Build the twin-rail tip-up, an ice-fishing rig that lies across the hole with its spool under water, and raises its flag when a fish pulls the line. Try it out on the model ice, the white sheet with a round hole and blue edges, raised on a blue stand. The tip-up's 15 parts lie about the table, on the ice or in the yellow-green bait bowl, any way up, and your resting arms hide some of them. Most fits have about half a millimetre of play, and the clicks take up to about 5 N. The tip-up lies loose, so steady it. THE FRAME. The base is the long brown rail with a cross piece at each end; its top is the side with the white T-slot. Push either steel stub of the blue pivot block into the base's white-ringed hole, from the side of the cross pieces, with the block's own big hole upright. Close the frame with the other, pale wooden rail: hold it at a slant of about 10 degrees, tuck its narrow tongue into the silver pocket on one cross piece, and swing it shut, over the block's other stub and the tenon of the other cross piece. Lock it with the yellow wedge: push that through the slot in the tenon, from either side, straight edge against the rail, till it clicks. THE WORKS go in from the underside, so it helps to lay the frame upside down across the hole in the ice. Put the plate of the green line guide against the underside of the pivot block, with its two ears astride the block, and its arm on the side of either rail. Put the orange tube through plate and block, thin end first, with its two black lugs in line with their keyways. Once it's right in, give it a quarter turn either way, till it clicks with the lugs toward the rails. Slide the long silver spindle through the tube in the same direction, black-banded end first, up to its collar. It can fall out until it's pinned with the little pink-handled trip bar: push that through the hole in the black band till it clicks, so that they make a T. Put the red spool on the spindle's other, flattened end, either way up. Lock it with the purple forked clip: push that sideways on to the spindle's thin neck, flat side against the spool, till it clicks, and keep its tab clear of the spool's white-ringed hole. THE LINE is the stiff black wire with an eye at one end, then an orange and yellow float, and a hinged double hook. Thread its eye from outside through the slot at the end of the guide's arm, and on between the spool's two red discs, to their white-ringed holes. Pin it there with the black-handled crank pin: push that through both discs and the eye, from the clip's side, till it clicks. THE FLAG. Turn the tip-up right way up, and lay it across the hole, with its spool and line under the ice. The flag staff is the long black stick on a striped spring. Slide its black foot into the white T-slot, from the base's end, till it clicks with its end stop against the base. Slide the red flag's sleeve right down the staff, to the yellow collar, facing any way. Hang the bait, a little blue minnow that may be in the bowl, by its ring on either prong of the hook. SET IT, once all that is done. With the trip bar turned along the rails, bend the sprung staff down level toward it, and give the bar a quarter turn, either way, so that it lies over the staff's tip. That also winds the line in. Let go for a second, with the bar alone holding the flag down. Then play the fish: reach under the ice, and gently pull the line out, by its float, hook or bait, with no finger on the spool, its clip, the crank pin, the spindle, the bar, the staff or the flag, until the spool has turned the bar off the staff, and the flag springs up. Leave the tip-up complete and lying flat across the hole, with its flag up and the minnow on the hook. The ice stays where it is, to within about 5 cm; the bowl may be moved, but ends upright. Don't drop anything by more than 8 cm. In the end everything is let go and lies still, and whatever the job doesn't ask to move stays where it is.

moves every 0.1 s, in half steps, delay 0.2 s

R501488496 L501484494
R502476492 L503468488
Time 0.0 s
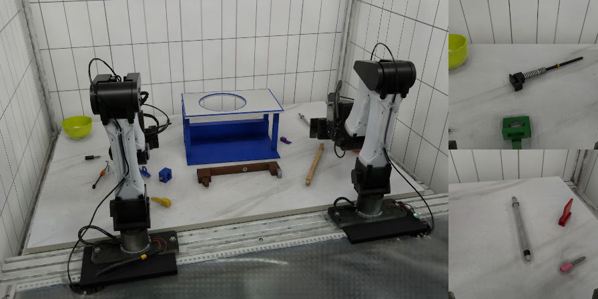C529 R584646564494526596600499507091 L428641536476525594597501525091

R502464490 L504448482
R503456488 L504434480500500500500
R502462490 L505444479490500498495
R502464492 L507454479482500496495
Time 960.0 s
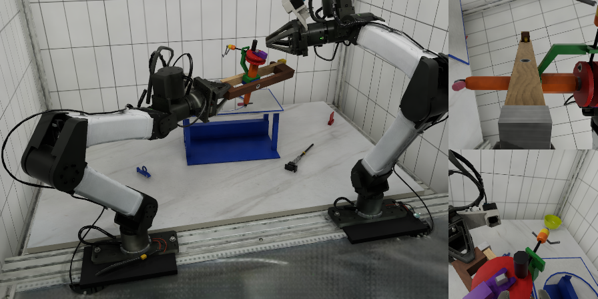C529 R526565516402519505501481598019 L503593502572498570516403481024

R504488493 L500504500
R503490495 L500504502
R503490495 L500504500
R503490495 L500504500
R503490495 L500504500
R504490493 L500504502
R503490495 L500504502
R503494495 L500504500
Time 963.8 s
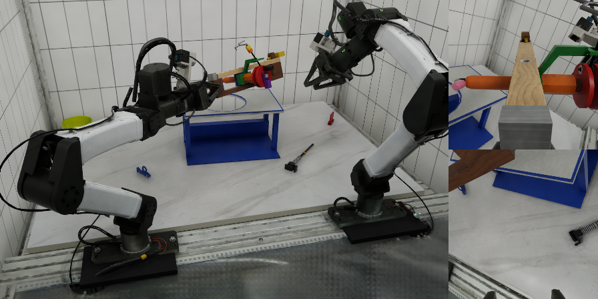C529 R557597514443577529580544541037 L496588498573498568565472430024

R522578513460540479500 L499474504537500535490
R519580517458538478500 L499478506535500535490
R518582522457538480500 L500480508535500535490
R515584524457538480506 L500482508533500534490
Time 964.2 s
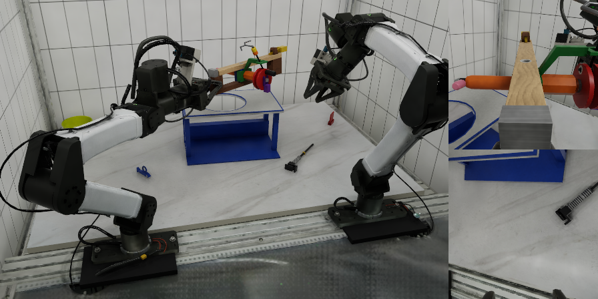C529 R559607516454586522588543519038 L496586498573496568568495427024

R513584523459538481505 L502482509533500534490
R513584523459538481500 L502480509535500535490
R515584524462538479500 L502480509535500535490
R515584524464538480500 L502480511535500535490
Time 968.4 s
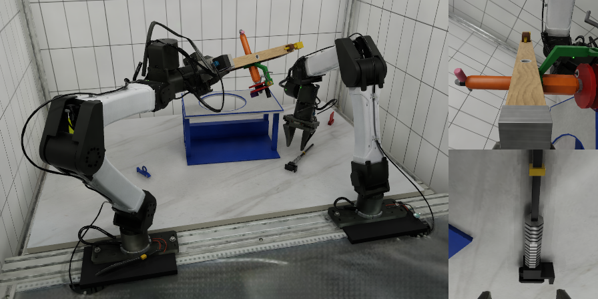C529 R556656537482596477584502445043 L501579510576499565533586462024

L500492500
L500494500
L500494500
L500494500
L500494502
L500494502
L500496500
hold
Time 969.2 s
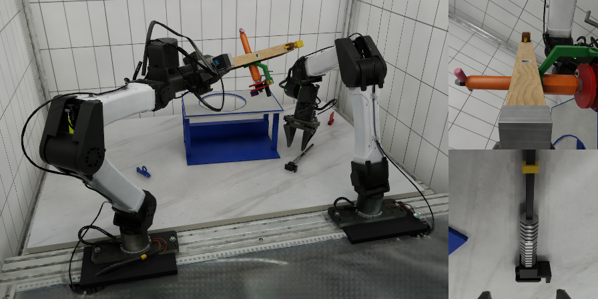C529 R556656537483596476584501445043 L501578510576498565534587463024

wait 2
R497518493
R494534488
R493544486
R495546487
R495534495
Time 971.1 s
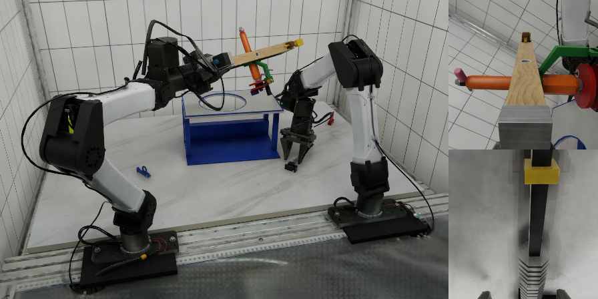C529 R554666534484596476584501446043 L501578510576498565534586463024

R501510494
R501510494
R501510494
R501510494
R501510494
R501508496
hold
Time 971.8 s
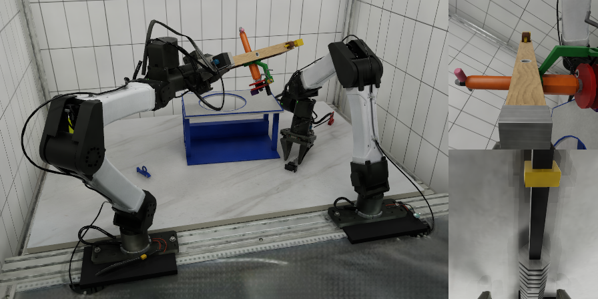C529 R554667533484596475584500445043 L501578510576498565534586463024

hold
hold
hold
hold
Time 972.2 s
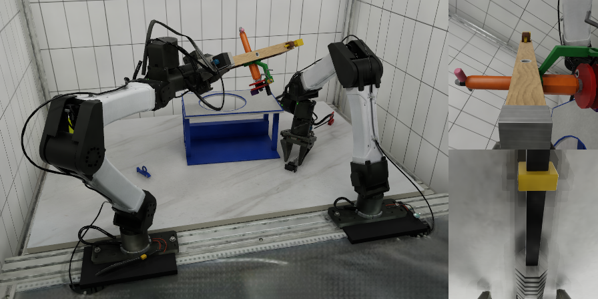C529 R554668533484596476584501445043 L501578510576498565534586463024

hold
hold
hold
hold
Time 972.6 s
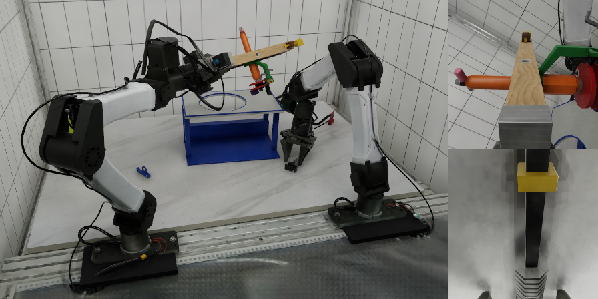C529 R554668533484596476584501445043 L501578510576498565534586463024

hold
hold
hold
hold
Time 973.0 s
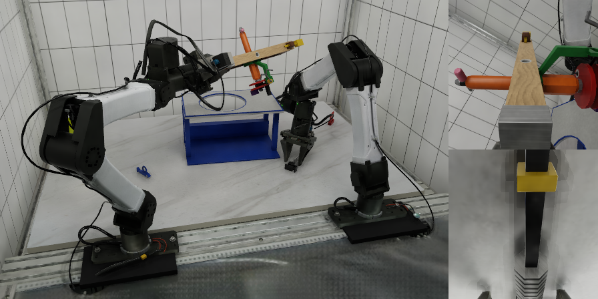C529 R554668533484596476584501445043 L501578510576498565534586463024

R497496503502500500460
R492496506502500500460
R492496506502500500479
R492496506502500502488
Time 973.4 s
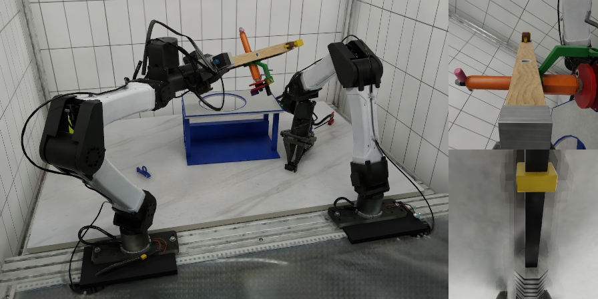C529 R554668533484596476584500445013 L501578510576498565534586463024

R492496506502498502488
R492496506502498502488
R492496506
R492496506
R492496506
R492496506
R493496505
R495496503
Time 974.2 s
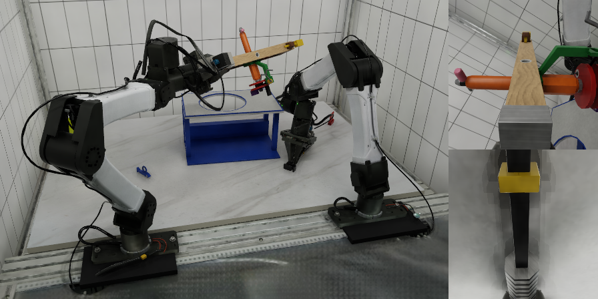C529 R554668533484596476584501445013 L501578510576498565534586463024

R498496502
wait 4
R500480502
R502464502
R510450502502500500490
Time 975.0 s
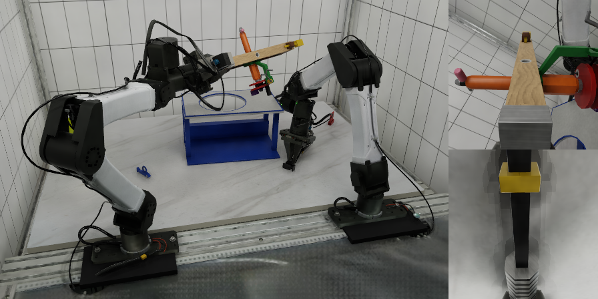C529 R553667534483596477584501445013 L501578510576498565534586463024

R518442500
R531440499506500499490
R539438501511500498490
R556436504517502498490
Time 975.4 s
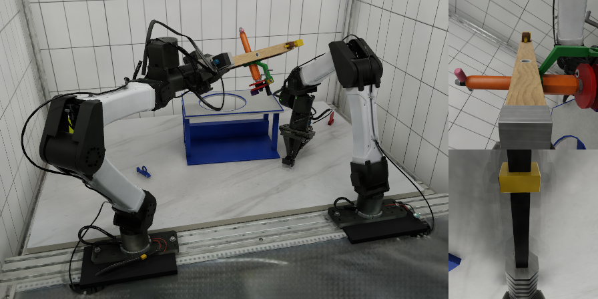C529 R553662535483596477584502446013 L501578510576498565534586463024

R568436507519502496490
R579434505526498495490
R584436502528494494490
R575446496524492493490
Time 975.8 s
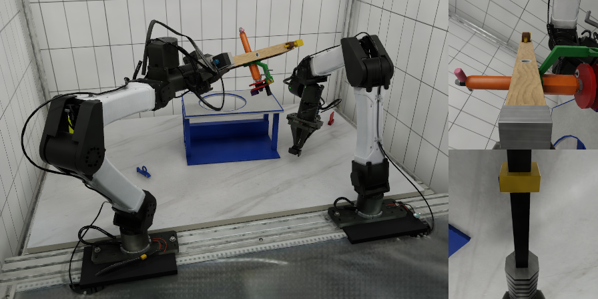C529 R560652538481597487583509444013 L501578510576498565534586463024

R561444501528484494490
R550442505531476497490
R537440510535470498490
R526436514537466498490
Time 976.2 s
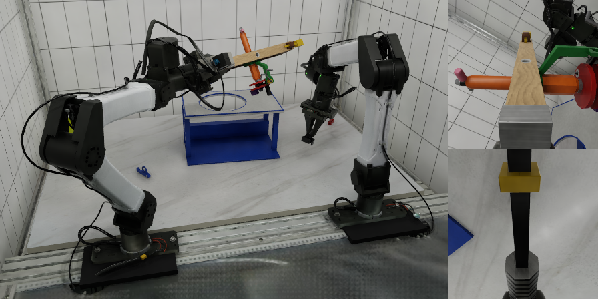C529 R568644539481598498584516449013 L501578510576498565534586463024

R514436518539462499490
R509434523541462499490
R508424526543462499490
R508418530548462498490
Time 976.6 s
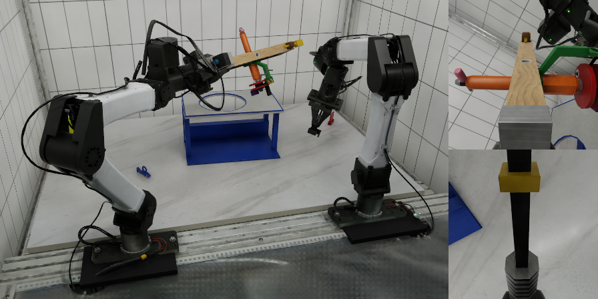C529 R571636540479597510591523466013 L501578510576498565534586463024

R506414530549462499490
R504414528550462497490
R504412528550462497490
R502410527552462497490
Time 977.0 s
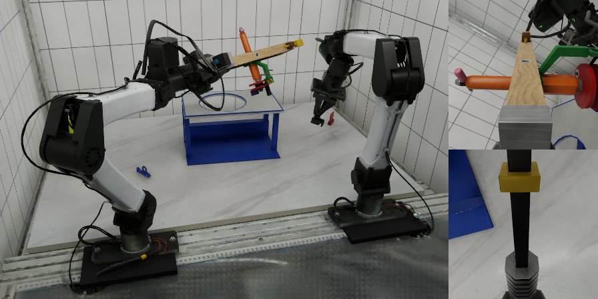C529 R571626543476594524596527490013 L501578510576498565534586463024

R503408523552464495490
R501406521553464493490
R500402518555464494490
R502400517555466492490
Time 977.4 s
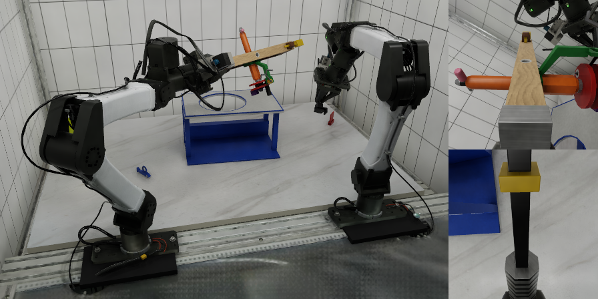C529 R572617544474590534596525509013 L501578510576498565534586463024

R503402513555466492490
R502402511556468490490
R502408511551472491490
R502414511547474490490
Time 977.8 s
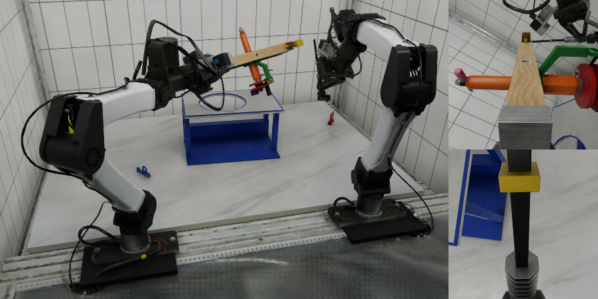C529 R572605544470583548594516532013 L501578510576498565534586463024

R502422511543478493490 L499516494500504502490
R502428509541482493490 L497530485499510504490
R502442509533488497490 L501552478497514505490
R500450510529492500490 L505572470494520507490
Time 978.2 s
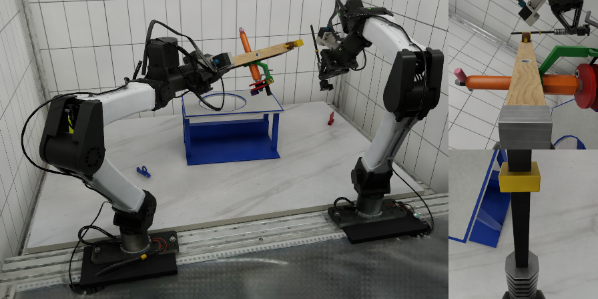C529 R572598543468577555590506544013 L501578509576498565534586462024

R501456515524496501490 L515586469492522506490
R501460515522498503490 L523590468491524504490
R501462515520500502490 L518566475495518503490
R501462515520500504490 L522560474496520501490
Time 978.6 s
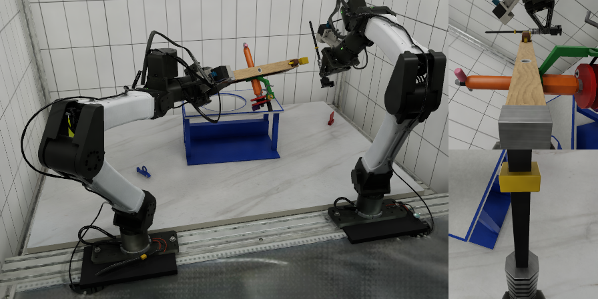C529 R572596543467576556588503547013 L502588506581504559528585455024

R501462515520500504490 L527556473498520500490
R501462515520500504490 L528562474496520499490
R501462515520500504490 L535558483498518498490
R501462515520500504490 L537544492503514497490
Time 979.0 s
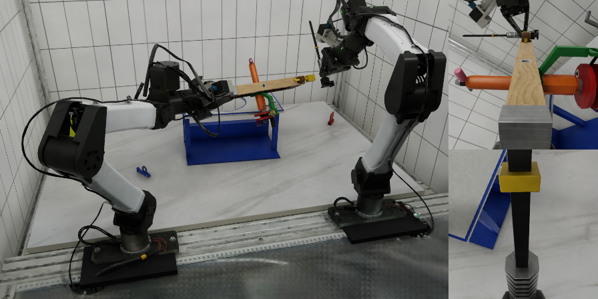C529 R572596543467576557588503547013 L506597502586506551524584451024

R499466512518500504490 L531526499505510495490
R498472508514498503490 L527512500508506494490
R499484504508500502490 L520506502510504494490
R501494504 L518508504508502494490
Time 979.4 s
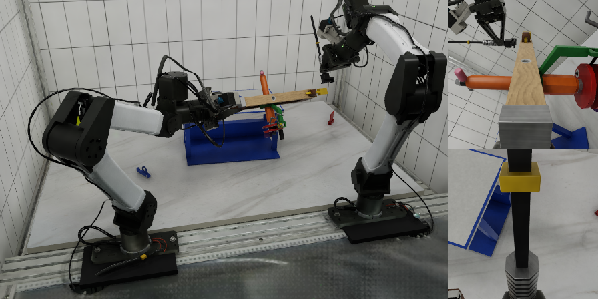C529 R572593544466572561588502547013 L511602501589506546521584449024

L513514505505500497490
L512516503505500497490
L514518503
L514520503503500497490
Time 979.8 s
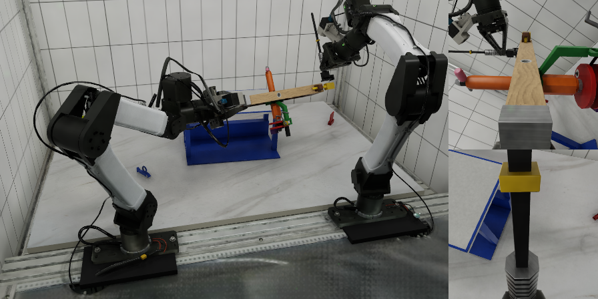C529 R572592545466571562588501547013 L514601502590501544522586453024

L507522504
L501520504
L498520502
L496520501
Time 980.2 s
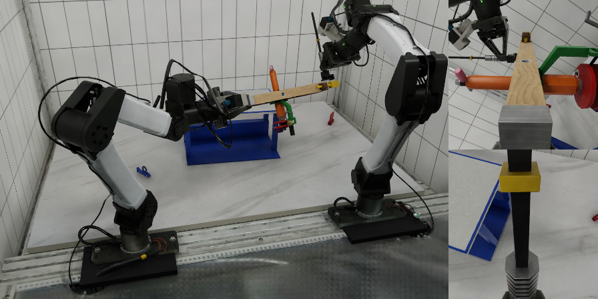C529 R572592545466570563588501547013 L516600502590498543523587455024

L498524502
L498526502
L498526502
L498526502
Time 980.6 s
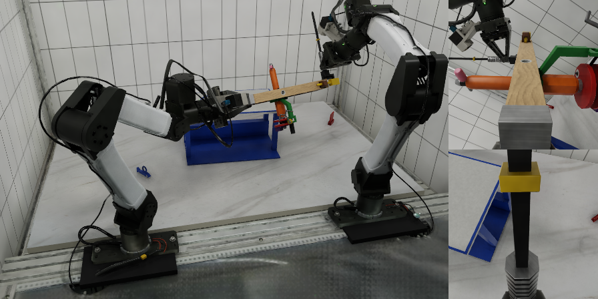C529 R572591545466570563588501547013 L516599502590497543524587457024

L498528502
L498526502
L498526502
L498526502
L498528502
L498528502
L498524502
L498518502
L498516502
L498516500
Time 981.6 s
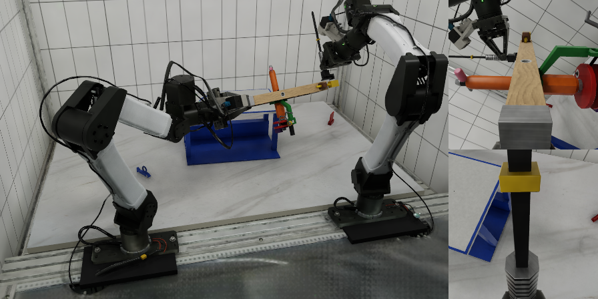C529 R572591545466570563588501547013 L516601502590498543523587456024

L498516502
L498516502
L498516500
L498516500
L498516500
L498516500
L498516500
L498514500
L500510502
L500504502
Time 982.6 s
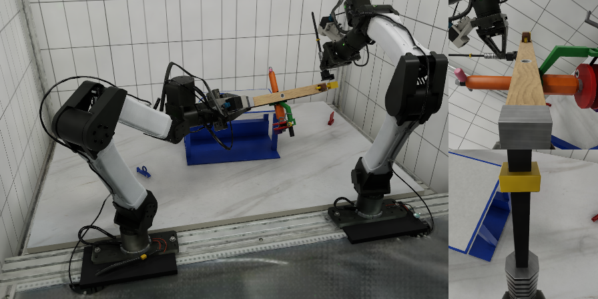C529 R572592545466570563588501547013 L516602502590499543523586455024

hold
hold
hold
hold
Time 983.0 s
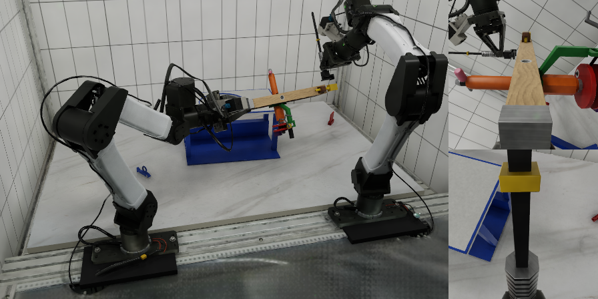C529 R572592545466570563588501547013 L516603502590499544523586455024

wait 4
R495508495
R490514488500500498490
R487516485502502498490
R489510487
R490506492505504497490
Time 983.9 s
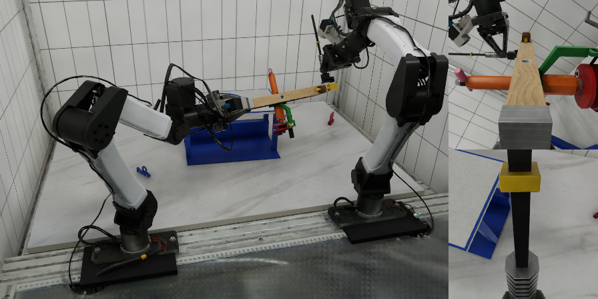C529 R572594543466571562588501547013 L516603502590499544523586455024

R493504496505506497490
R493506496505506497490
R495508497504506499490
R497504497504506499490
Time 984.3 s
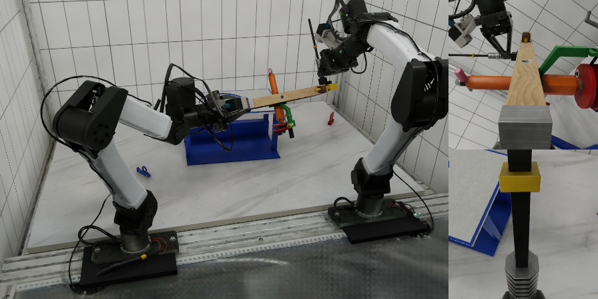C529 R570596541467571563588500547013 L516603502590499544523586455024

R498498502504506499490
R499494506
R499496506
R499496506
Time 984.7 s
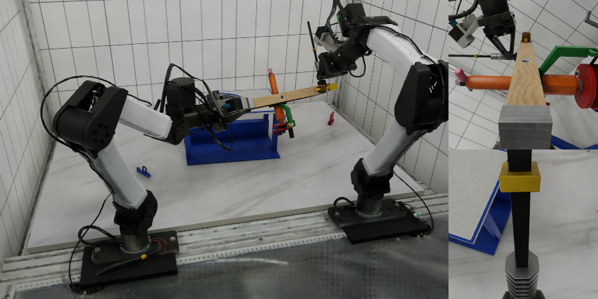C529 R569597540468570563589499546013 L516603502590499544523586455024

R499498504
R499496504
R499498504
R499496504
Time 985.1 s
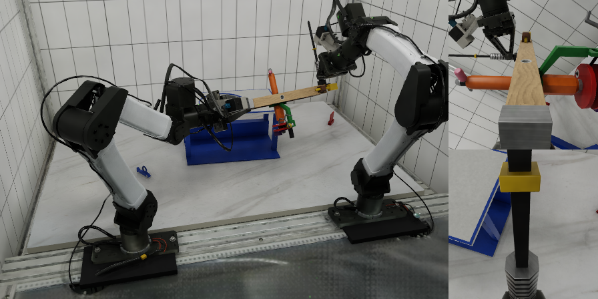C529 R570597540469570564589499545013 L516603502590499544523586455024

R499496504
R499496504
R499496504
R499496504
R497496503
R498498502
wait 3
